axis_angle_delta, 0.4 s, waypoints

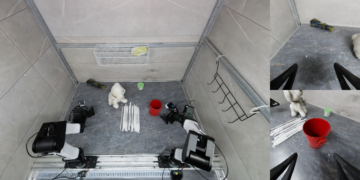R 309 -285 105, 62 60 -50, 69 -72 -1, 93. L 375 352 70, 88 17 -45, 19 -98 0, 94. Camera -122 -55 891, 65 0 -76, 0 -100 -1

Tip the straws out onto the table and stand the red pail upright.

right position: -0.1 -0.1 0.5; rotation: -0.24 0.95 0.20 0.4; gripper: 9.4
